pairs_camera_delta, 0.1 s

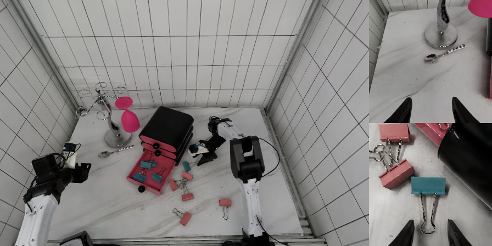R 63 181 997, -60 68 42, -41 -71 58, 43. L -420 175 830, 6 -15 99, 100 5 -5, 55. Camera 901, 0 -65 -76

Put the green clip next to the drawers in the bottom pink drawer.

R: position x=-12 y=+19 z=+3 rotation rx=-3.8 ry=-0.8 rz=+2.1 grip=-1 | L: position x=+0 y=+0 z=+0 rotation rx=+0.0 ry=+0.0 rz=-0.1 grip=+1
